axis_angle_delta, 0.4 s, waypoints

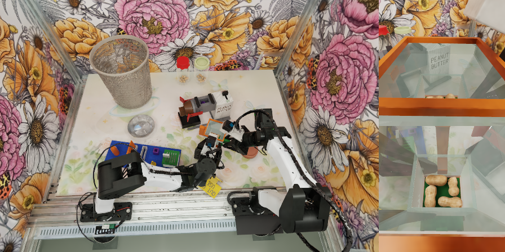R 229 -192 146, 27 66 -70, 92 -39 -1, 37. L 231 -134 156, 91 -38 -14, -39 -92 0, 50. Camera -155 -19 937, 51 -2 -86, -4 -100 0

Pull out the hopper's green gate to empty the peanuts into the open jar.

right position: 0.1 -0.1 -0.1; rotation: -0.82 -0.57 -0.06 0.6; gripper: 3.5
left position: 0.0 0.0 0.0; gripper: 4.0
